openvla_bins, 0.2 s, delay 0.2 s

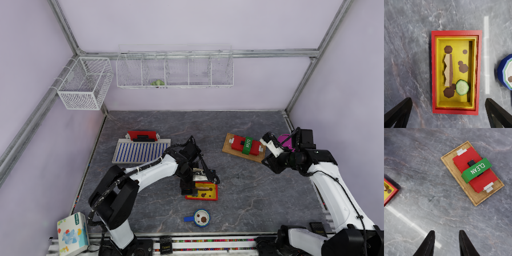R 313 134 811, -34 16 93, 81 -45 38, 29. L 14 246 863, 36 58 73, -5 79 -60, 95. Camera 894, 1 -64 -77

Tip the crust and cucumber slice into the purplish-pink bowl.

128 128 128 128 128 128 82 128 127 128 129 128 127 255
